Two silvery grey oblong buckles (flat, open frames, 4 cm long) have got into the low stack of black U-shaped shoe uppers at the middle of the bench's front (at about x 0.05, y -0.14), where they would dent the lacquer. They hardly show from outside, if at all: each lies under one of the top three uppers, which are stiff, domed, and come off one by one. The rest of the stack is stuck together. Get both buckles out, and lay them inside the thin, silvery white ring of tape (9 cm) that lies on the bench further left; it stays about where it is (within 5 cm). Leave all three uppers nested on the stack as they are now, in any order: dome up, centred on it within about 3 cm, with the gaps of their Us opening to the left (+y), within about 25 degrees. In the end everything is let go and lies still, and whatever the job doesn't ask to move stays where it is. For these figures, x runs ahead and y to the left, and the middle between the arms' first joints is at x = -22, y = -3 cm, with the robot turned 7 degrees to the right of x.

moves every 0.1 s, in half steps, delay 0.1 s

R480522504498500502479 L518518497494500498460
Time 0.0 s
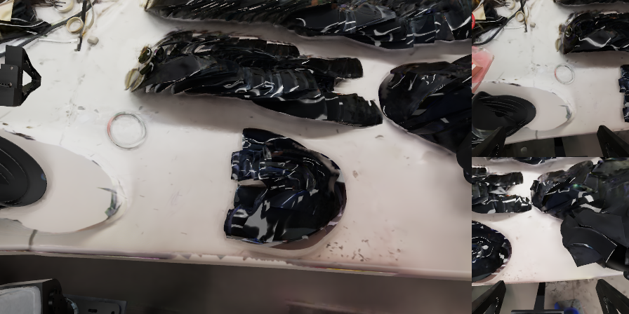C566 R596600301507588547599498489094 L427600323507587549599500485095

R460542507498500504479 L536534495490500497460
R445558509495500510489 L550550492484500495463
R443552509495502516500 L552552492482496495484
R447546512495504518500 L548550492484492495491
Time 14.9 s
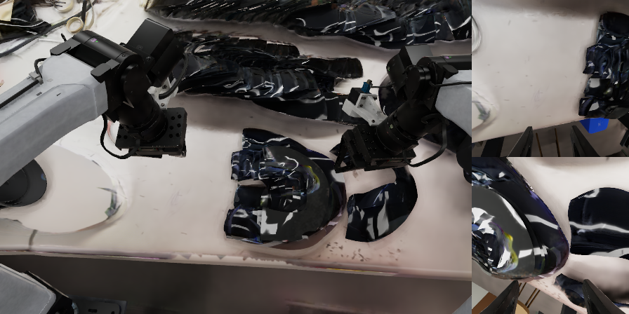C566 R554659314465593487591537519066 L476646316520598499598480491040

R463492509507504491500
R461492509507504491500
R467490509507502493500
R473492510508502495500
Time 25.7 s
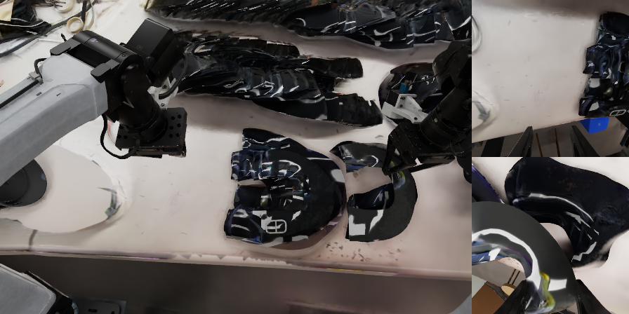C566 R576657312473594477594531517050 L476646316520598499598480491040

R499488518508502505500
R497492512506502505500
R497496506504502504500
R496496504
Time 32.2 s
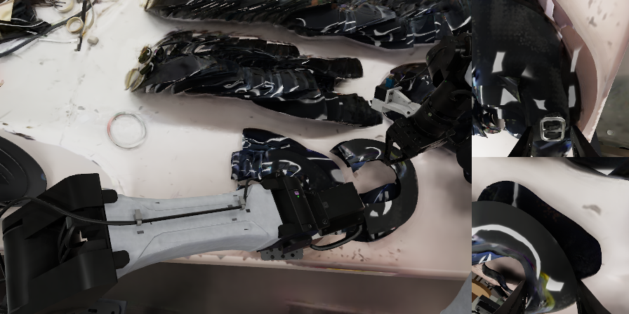C566 R581666322479596479586528542050 L521666289506597524503524403040

L504502500
L504502500498498500500
L504502500
L504504500
L500500500500500500500
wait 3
L500500500500500500495
L500500500500500500495
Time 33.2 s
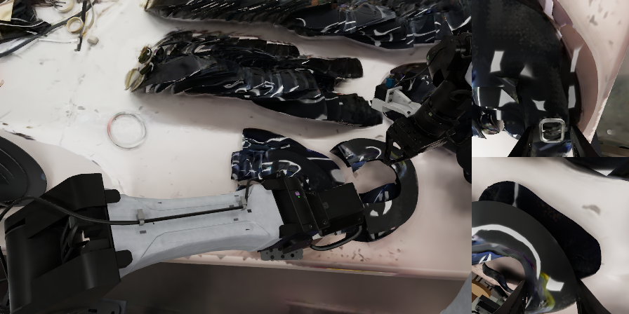C566 R581666322480596479586528542050 L521667289505597524503524403039

L500500498498500500494
L500500496498500500494
L500500496498500500494
L502500496498500500494
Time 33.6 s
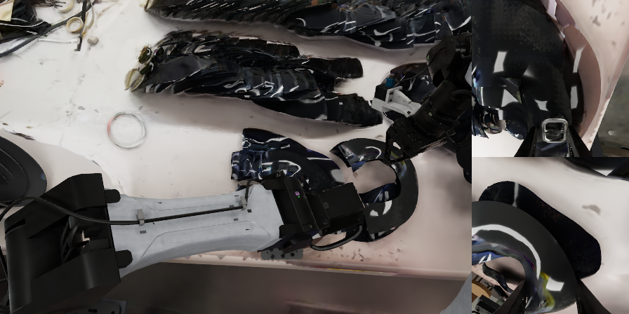C566 R581666322480596479586528542050 L521667290505597525503525403031

L502500496498500500494
L500500498498500500494
L500500498498500500494
L500500498498500500494
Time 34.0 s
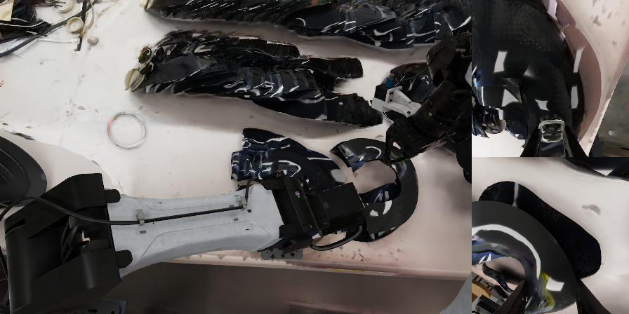C566 R581666322480596479586528542050 L521667290505597525503525403024

L500500498498500500494
L500500498498500500495
R500500500500500500532 L500482498498500500507
R500500500500500500532 L500464500
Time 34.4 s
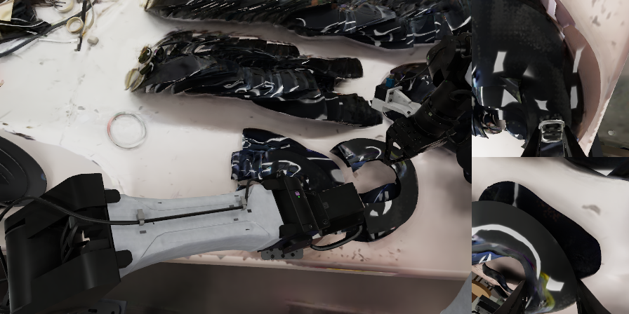C566 R581666322480596479586528542056 L521667290505597525503525403023

R498500500500500500519 L487446513
L472432528500496500500
L449438542
L434438558500494498500
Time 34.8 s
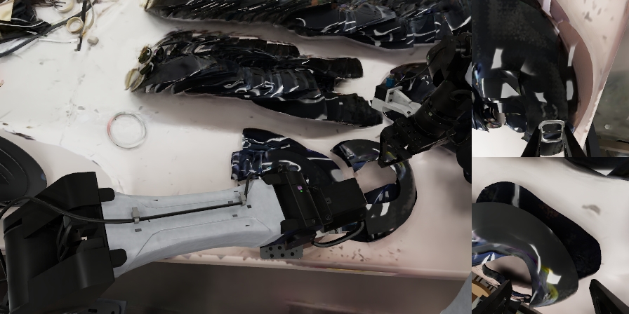C566 R581666322480596479586528542081 L519664290503598521502521402023

L429448564500496496500
L422468558498498500500
L422484553498500502500
L424488550498500502500
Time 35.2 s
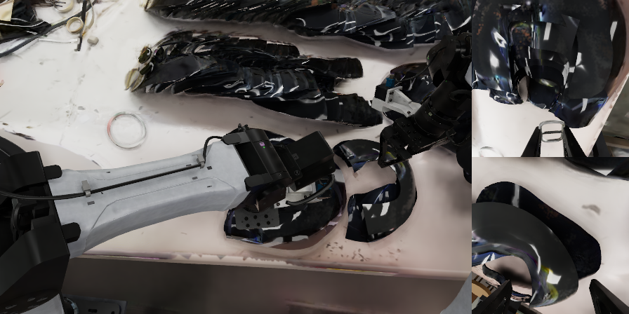C566 R581666322480596479586528542081 L509659300502598520507519402023

L426486552498500500500
L430482556
L430482556500502496500
L430482556500502498500
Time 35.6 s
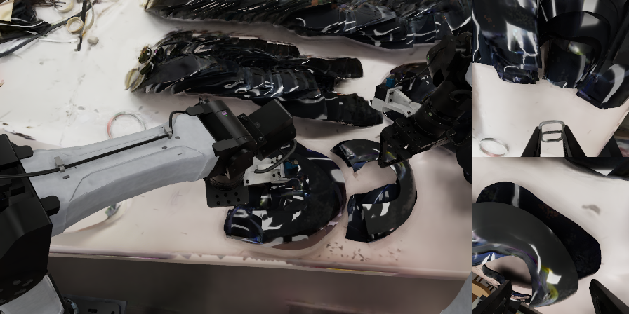C566 R581666322480596479586528542081 L496660308498599515509516402023

L434482558
L432484556502502498500
R500490500 L430486554500502498500
R502480500 L430484554
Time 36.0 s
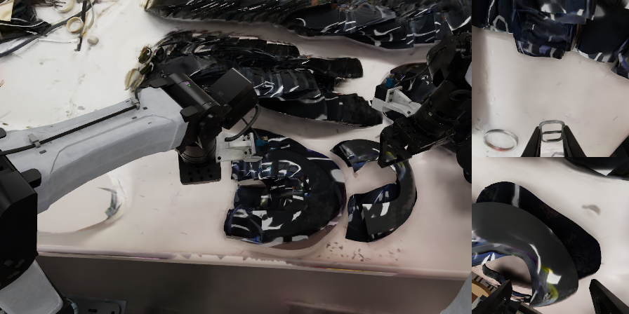C566 R581666322480596479586528542081 L485660317497599512511513401023

R496454500502502502500 L430486554500502498500
R492430503504504504500 L430486552500504500500
R466428499506508505500 L432488552500504500500
R439438489509512507500 L432490554500504502500
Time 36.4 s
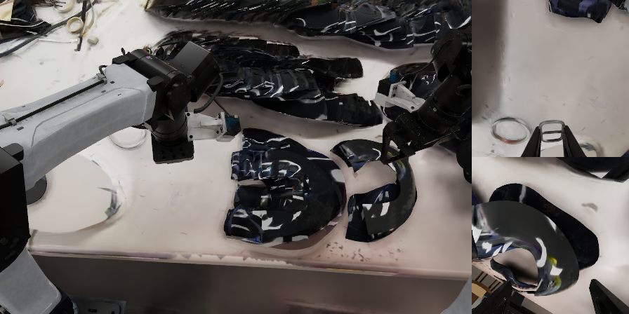C566 R580660322479596482587527542081 L474660326496599510514511402023

R416464479507514509500 L434492558498502502500
R408486473505516510500 L432494558
R410500483507520509500 L430496556496502502500
R415506493509522509500 L428496554496502502500
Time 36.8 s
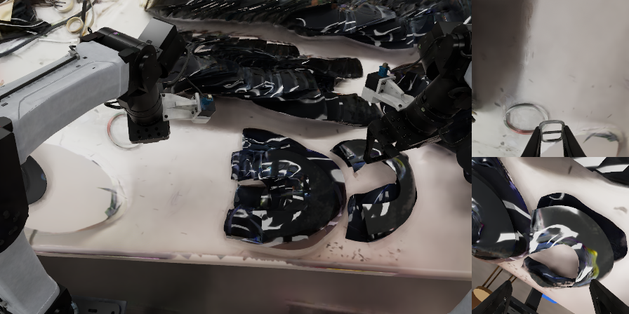C566 R568653318475596486587529539081 L463660335495599509516509402023

R414504499513522509500 L430500554494502502500
R414502501515522511500 L432504552494502504500
R441502509513518509500 L452502532496504502500
R447506512513518507500 L458506526496504502500
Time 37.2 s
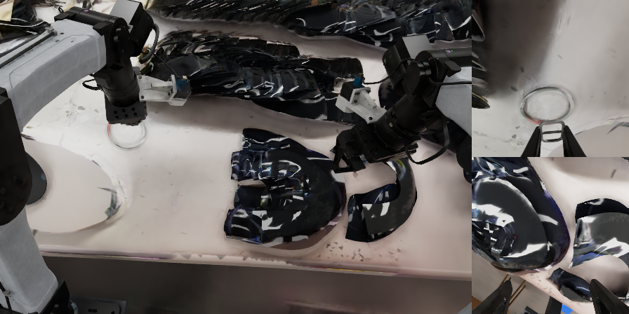C566 R554654313471595492589530534081 L452662344494600506518507402023

R451512516511516507500 L462510523
R453516510510516505500 L462512527498502502500
R461510511508510505500 L468510523
R473512516508510505500 L479512518
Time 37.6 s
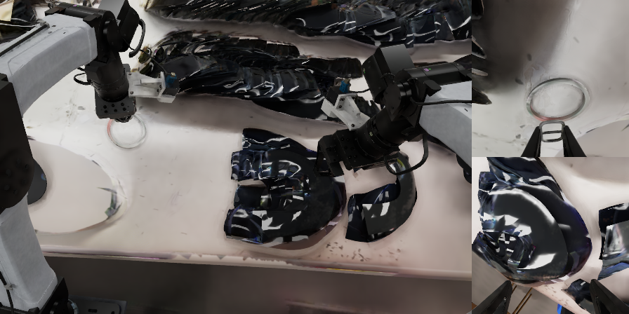C566 R546655312468595496590532530081 L446665347493600503517504402023

R482516520508508503500 L489512515
R483522515508506503500 L493516513504500502500
R481520514508504503500 L491518511
R483516515508504503500 L489522507
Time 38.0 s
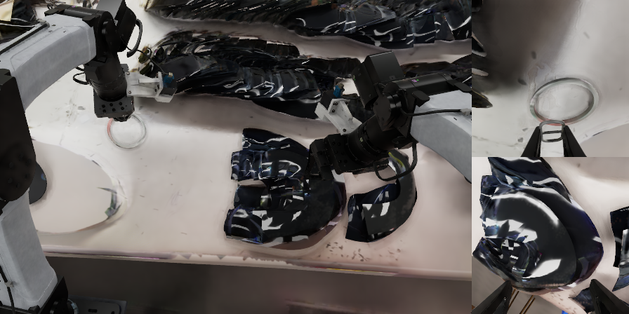C566 R543658312467594498591532527081 L446667348493600503516505401023

R485512517508504503500 L486522503
R485512517508504501500 L486524501
R487514515506504502500 L486522503
R489510515506502502500 L486516503
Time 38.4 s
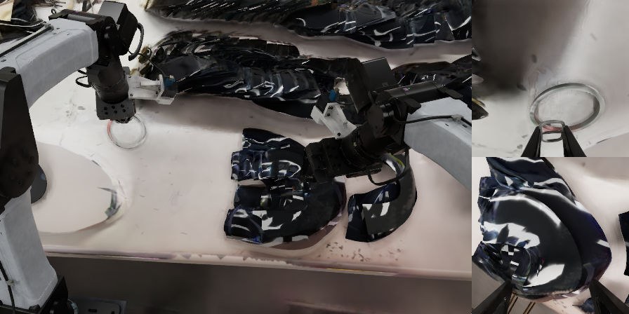C566 R541660312466594499591533526081 L445670349493600504516505401023

R495506514 L488510503
R497504514 L488504501
R497504512 L488504499
R499504512 L488504499
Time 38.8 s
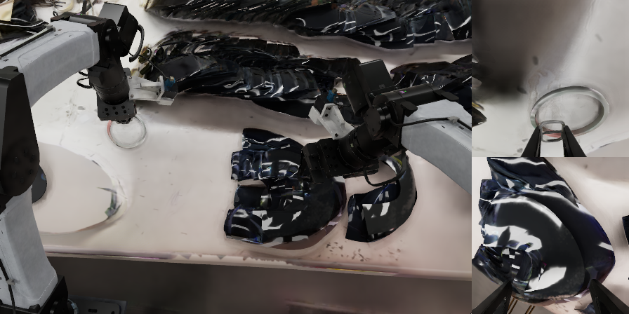C566 R541661312466594501591533526081 L445671349493600504516505401023

R499504510 L486504499
R499504508 L488502499
R498504506 L492500501
R500504504 L496500500
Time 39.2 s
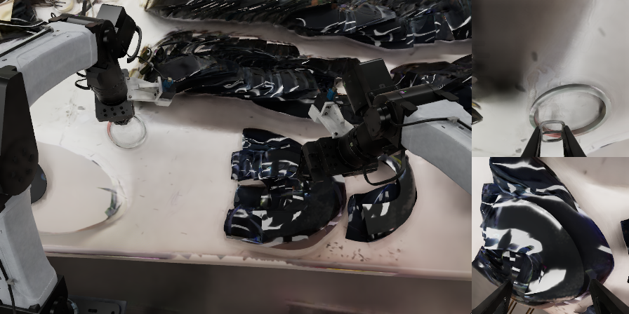C566 R540661313466594502591533526081 L444671349493600504517505402023

R500504502
R500504500
R500504500
R500504500
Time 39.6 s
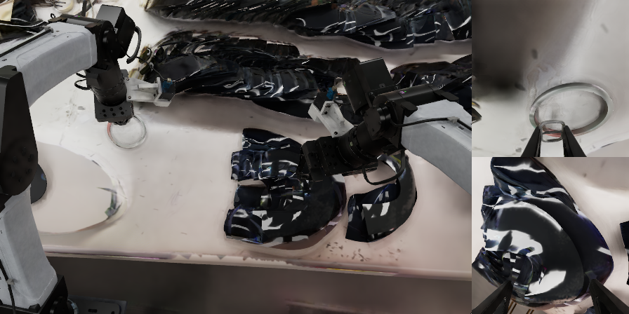C566 R540661314465594503591533527081 L444672349492600504517505402023

R502504500
R502504500
hold
R500504500
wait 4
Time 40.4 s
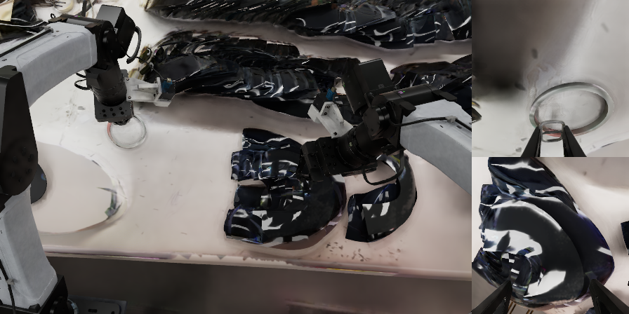C566 R540661313466594502591533526081 L444672349492600504517505402023

R500504500498500498500 L500504500498500500500
R500510500 L500510498496500500500
R500514500496500498500 L500512496494500500500
R500514500494500498500 L500516494492498501500
R500516500494502498500 L500518494490498501500
R500514502 L500518494490498501500
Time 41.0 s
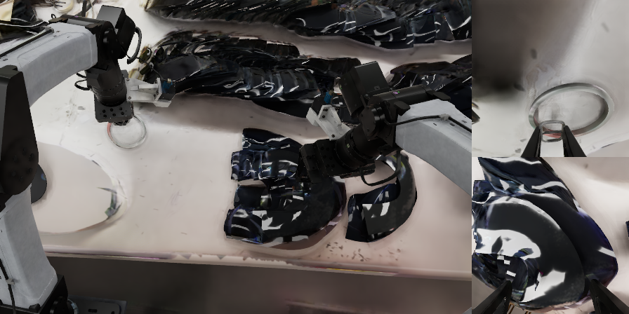C566 R540664313466594499591533525081 L444672349492600503517504402023

R500510502496500498500 L500514496492498501500
R500510502 L500510500
R500510502 L500506502
R500506504500498500500 L500508502
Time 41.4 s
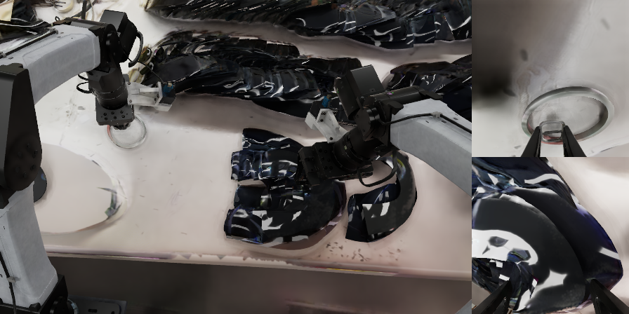C566 R540667312467594496591533524081 L443674348491600500517502401023

R500504502498498500500 L500508502
R500506502 L500508502
R500506502 L500508502
R498504506500498500500 L500508502
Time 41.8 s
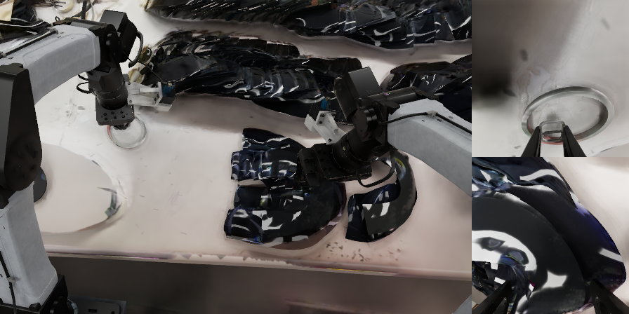C566 R540668312468594495592533523081 L443674348491600500517502401023

R500504504 L500504504
R500504504 L500500504
L500496504
R500500500 L500500500
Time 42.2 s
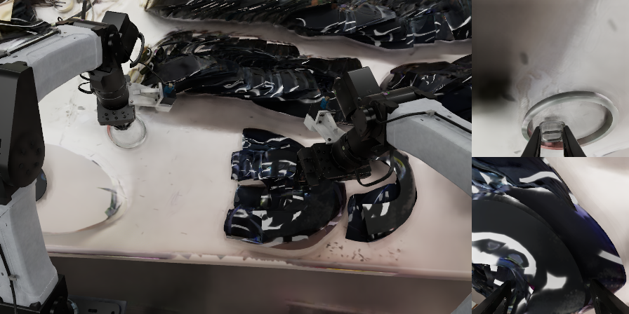C566 R540668312467594495591533523081 L444675348491600499517501401023

L500500500
hold
hold
R500500500500500500495 L500502498500500500514
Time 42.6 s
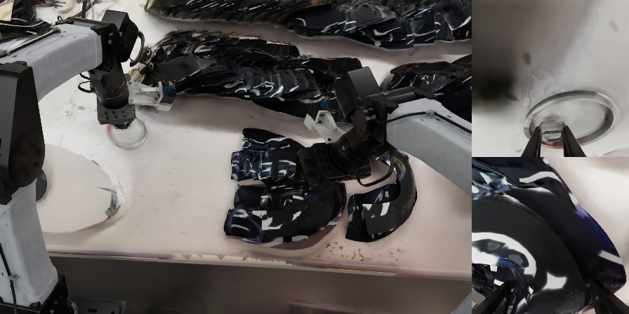C566 R540668312467594495591533523081 L444675348491600499517501401023

R500500500500500500495 L500502498500500500507
R500500500500500500494
R500500500500500500494
R500500500500500500494
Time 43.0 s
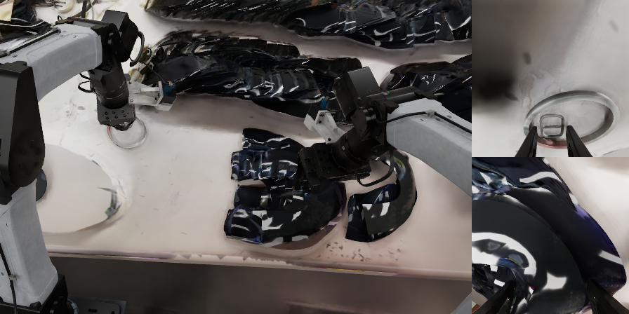C566 R540668312467594495591533523074 L444675348491600499517501401031

R500500500500500500494
R502500500500500500494
R502500500500500498494
R504500500500500498494
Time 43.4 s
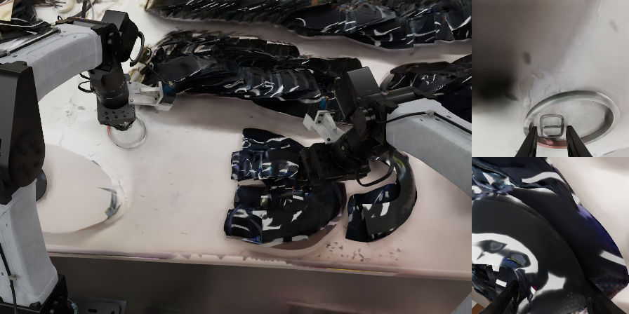C566 R540668312467594495591534524067 L444675348491600499517501401031

R504502500500500498495
R502500500500500498495
R502500500500500500507
hold
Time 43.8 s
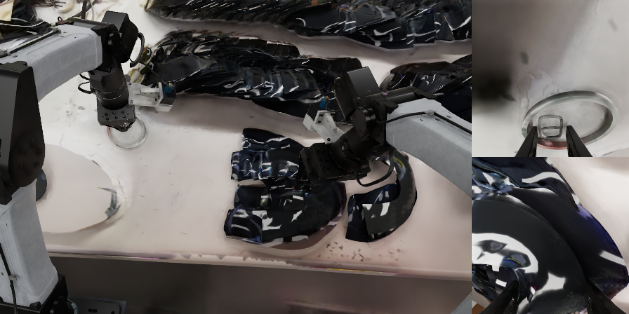C566 R540668312467594495591534524067 L443676348491600499517501401031

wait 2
R502492500 L500472502
R502482500 L502446500
R500456500 L512424497
R500432498500502500500 L522406494
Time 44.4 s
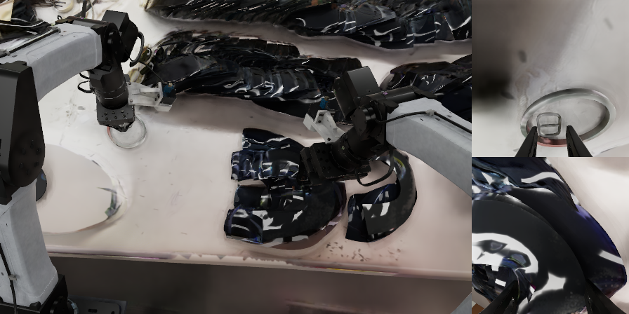C566 R540668312468594494591533524067 L443674348491600498517499401031

R506414502 L539406485
R514406499502504502500 L554410474
R538418495 L567424466
R562434495500504500500 L571436464
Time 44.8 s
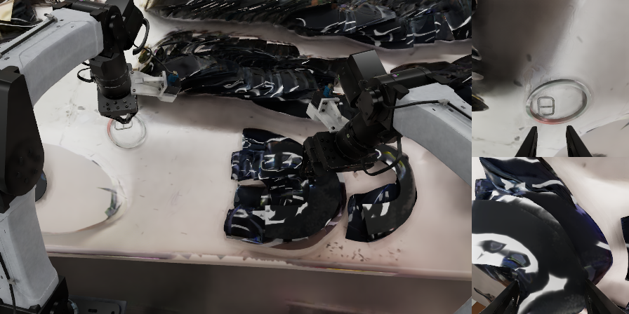C566 R541659314469595494592532524067 L448665346491600498517500402031

R580456493 L569444466
R582468495500504500500 L571446466
R578472496 L574448468504496498500
R576474498 L574446468506496498500
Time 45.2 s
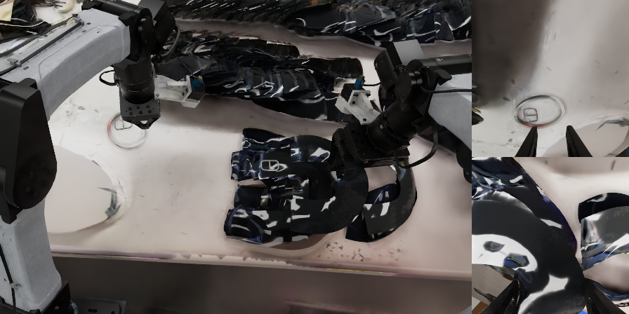C566 R554655314470595493593531519067 L460661341490599497516499401031

R570474500506498502500 L570448470506496498500
R560474503506498502500 L560450473506496498500
R548476502506498502500 L550454478506496496500
R530478500506498503500 L531460485504496496500
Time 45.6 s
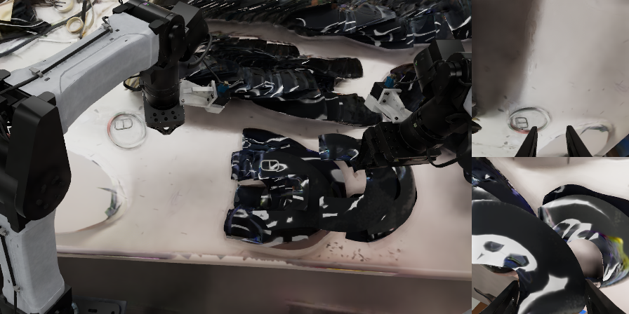C566 R566654314471595494594530518067 L470658336489599498516499401031

R524482498 L525464488504496498500
R522484498 L525464490
R522484500 L527466490
R520484502 L527468488
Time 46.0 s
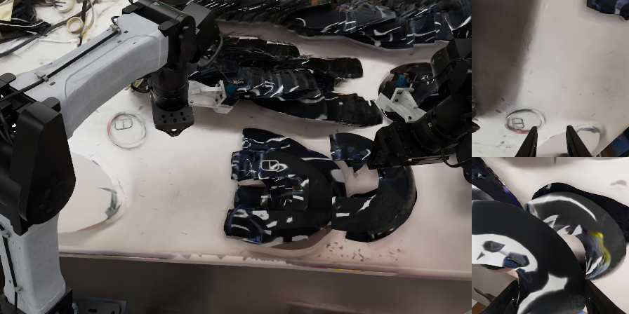C566 R570654314471595494593530520067 L474656335490599498518500402031

R518484503 L523472490
R516486501 L521472490
R518488501 L521474492
R514490501 L519476492
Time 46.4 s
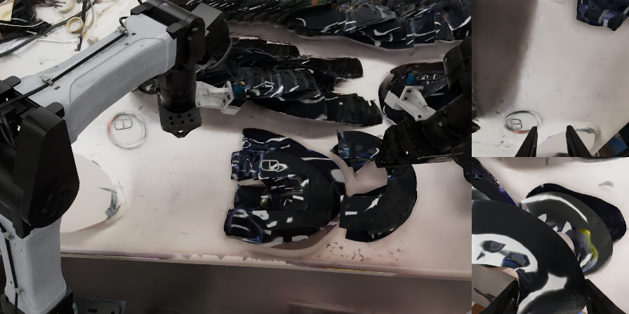C566 R573653314471595495593530520067 L477655333490599498518500402031

R508492499 L516478495
R504494500 L510480497
R500494498 L508482497
R500494498 L508484497
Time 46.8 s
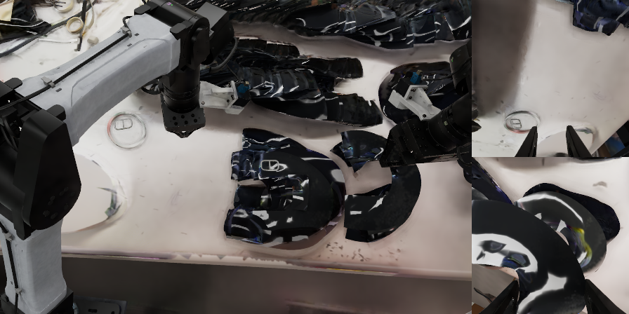C566 R575652315471595496593530521067 L478654333490599499519501402031

R500494498 L508484497
R500494498 L508484497
R500494500 L508488497
R498494500 L504492498
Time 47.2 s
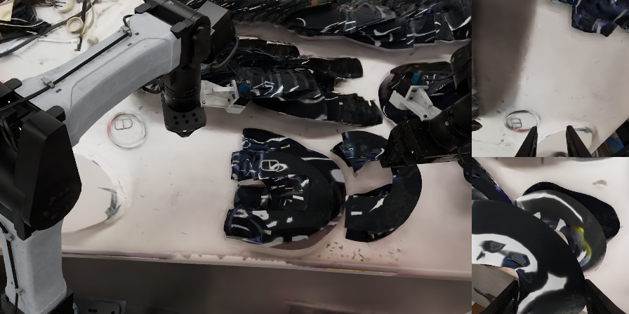C566 R575652314471595495593530520067 L479653333490600499518501402031

R496494502 L500494500
R496496500 L500496500
R496498500 L500496502
hold
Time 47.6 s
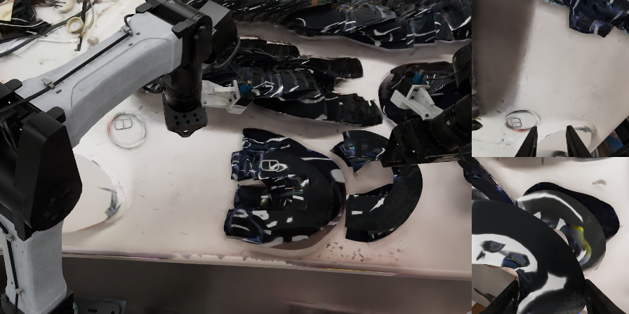C566 R575652314470595495593531520067 L479652332490599499518501402031

hold
hold
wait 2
L528498494502502496509
L553498486502502494509
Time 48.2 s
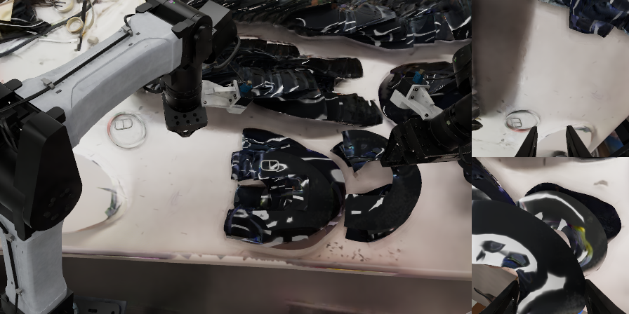C566 R575652314469595496593531520067 L479652332490600499518501402032

L576500478501504488505
L586506473499506482500
L584516475494506480500
L587518481496504478500
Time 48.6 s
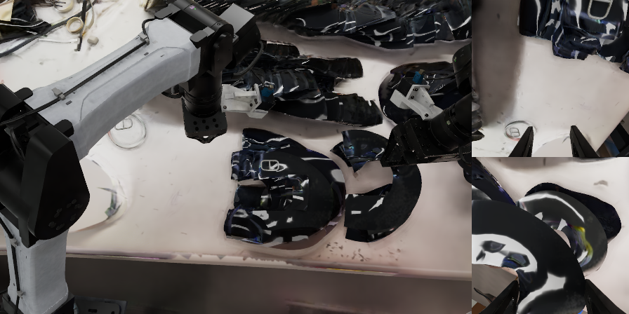C566 R575652314469595496593531520067 L490650328497600501514501401039

L591520485496504476500
L595524482496506474500
L595528480496506474500
L595528482496506474500
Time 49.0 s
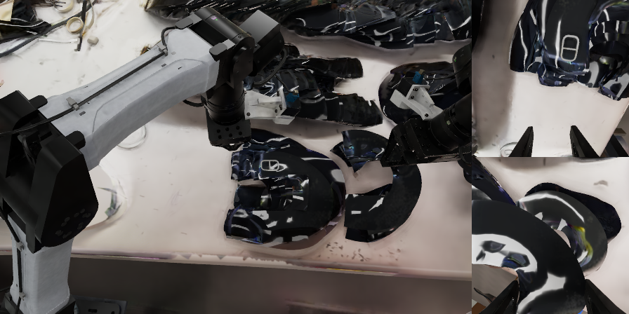C566 R575652314469595496593531520067 L502649325508600500510499401039

L571526490497504482500
L566532493497504484500
L560534497497502484500
L560534497497502484500
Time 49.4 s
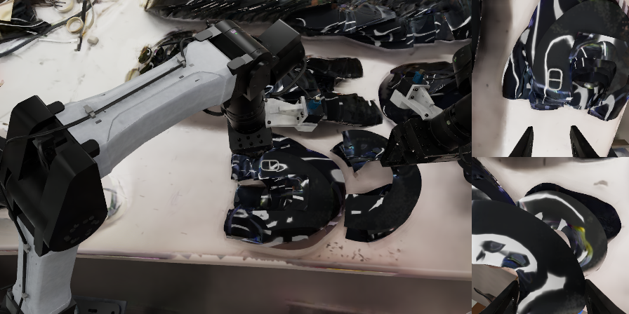C566 R575652314469595496593531520067 L512650322518598498507497400039

L550532496497502488500
L538540497497502490500
L528544500498502494500
L522548500
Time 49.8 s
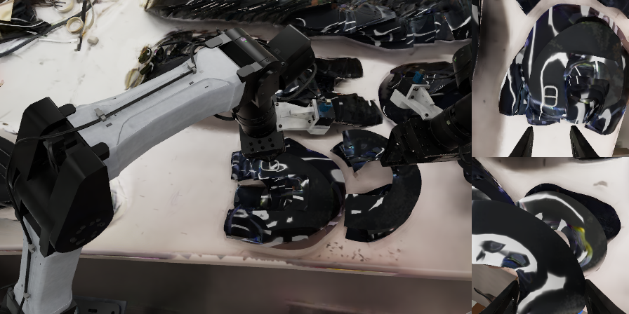C566 R575652314469595496593531520067 L518651320524597498506496400039

L518552499496502498500
L516556495
L514556495496502498500
L516554495
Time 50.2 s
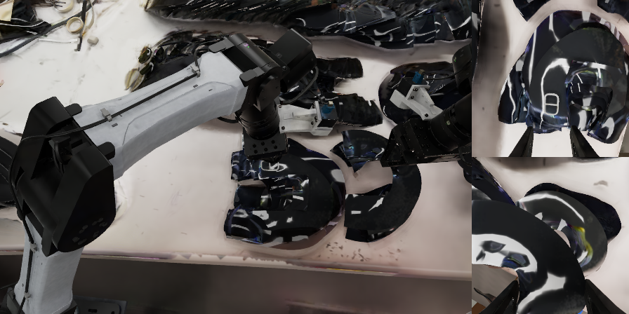C566 R575652314469595496593531520067 L520654321526597498505496400039

L514550495
L512542497
L508538497
L506538498
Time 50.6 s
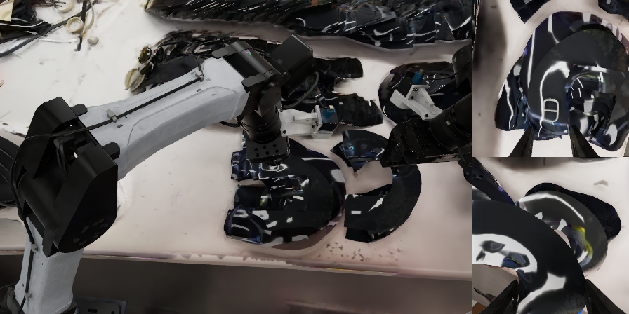C566 R575652314469595496593531520067 L521656320527596498505497400039

L504538496
L504534496
L502520496
L504504500
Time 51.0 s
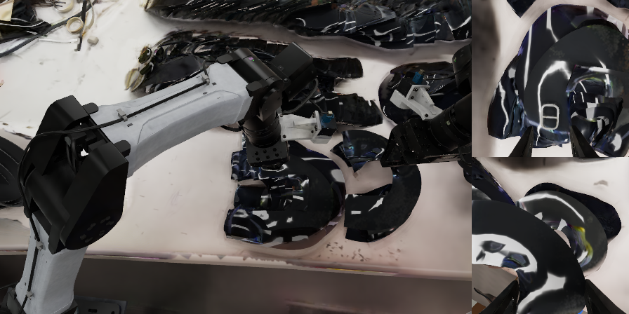C566 R575652314469595496593531520067 L521660320526597496505495400039

L502496502
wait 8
L500496502
L502496502
L502496502
L502496502
L502496502
L502496502
hold
hold
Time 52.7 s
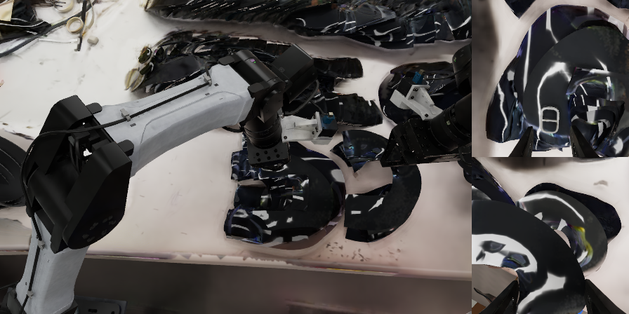C566 R575652314469595496593531520067 L522661320526596496504495400039

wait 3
L498506500
L498512500498502502500
L496516500
L494522500496504504500
L494528500496506504500
L496530498496508504500
L496532496497508506500
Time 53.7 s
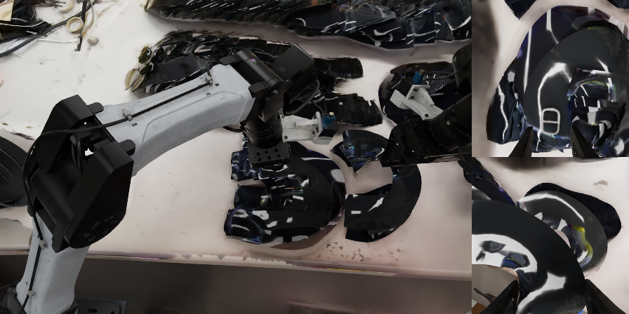C566 R575652314469595496593531520067 L522661320526597496504495400039

L496532496497506506500
L496530496496504504500
L496528498496504504500
L494524498496504504500
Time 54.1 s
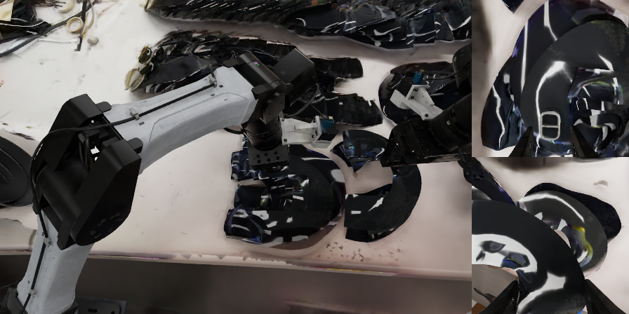C566 R575652314469595496593531520067 L522664320524597495503494400039

L494526497496504504500
L496524496496504504500
L496522496496504504500
L496524496496504504500
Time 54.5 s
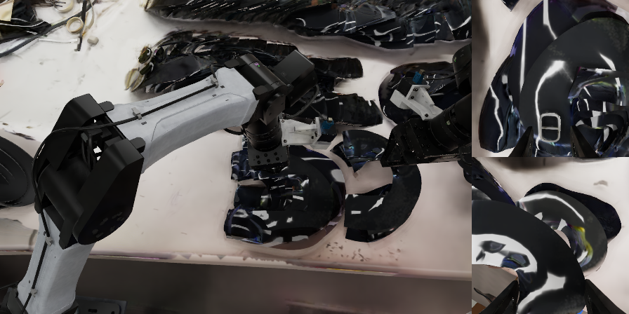C566 R575652314469595496593531520067 L521665320524597494502493400039

L496522498496504504500
L498522498
L498520498
L496520498
